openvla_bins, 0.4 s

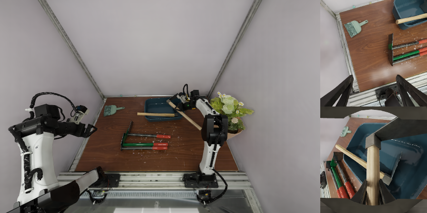R 139 15 857, -68 21 70, 69 -13 71, 25. L -412 119 584, 16 16 97, 96 21 -19, 94. Camera 798, -1 -64 -77

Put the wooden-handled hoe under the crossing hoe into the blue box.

128 128 129 129 128 127 0 128 128 128 128 128 128 255
